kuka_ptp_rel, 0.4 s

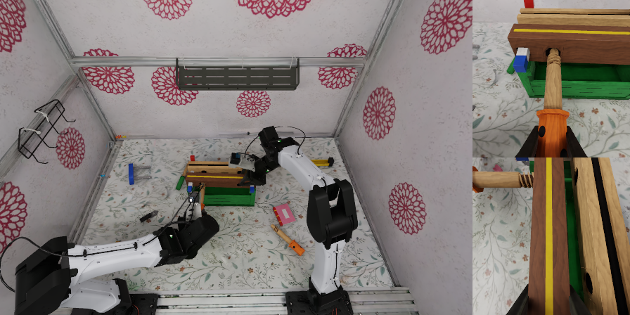R joints 18 113 95 -56 -37 -63, 380 -76 157, 5 64 -76, 100 -5 2, 34. L joints -62 80 42 -13 -47 -43, 261 77 136, 85 -3 -52, -4 -100 0, 26. Camera -117 -51 881, 64 0 -77, -1 -100 -1

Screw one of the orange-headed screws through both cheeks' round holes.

R: PTP_REL {A1 0.14, A2 0.49, A3 1.02, A4 -1.67, A5 0.15, A6 -0.37}
R: GRIP(28.8)
L: PTP_REL {A1 0.07, A2 -0.07, A3 0.00, A4 0.67, A5 0.55, A6 0.35}
L: GRIP(0.5)
